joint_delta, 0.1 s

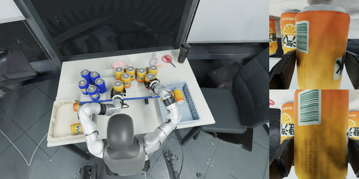R joints -85 -67 48 17 -86 -51 12, 442 -192 221, 82 18 -54, -22 98 -1, 66. L joints -124 41 -123 -20 50 33 -60, 396 25 214, 95 -5 -31, 6 100 1, 66. Camera -177 -47 1070, 55 -3 -84, -9 -100 -2

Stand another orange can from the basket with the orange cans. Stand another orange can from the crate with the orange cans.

R490513497525486515493474 L498488513523512505504474
